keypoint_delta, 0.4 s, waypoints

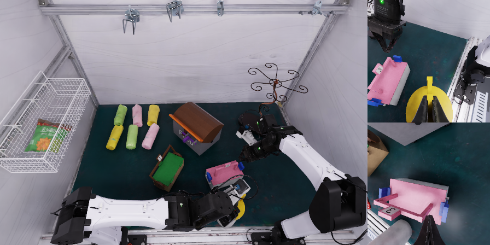R 248 733 431, -44 88 15, 84 35 42, 0. L 174 659 231, 75 50 43, 49 1 -87, 7. Camera 875, 0 76 65, 100 0 0

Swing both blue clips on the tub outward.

R505514503513508476514508474 L501501499513499479490500519
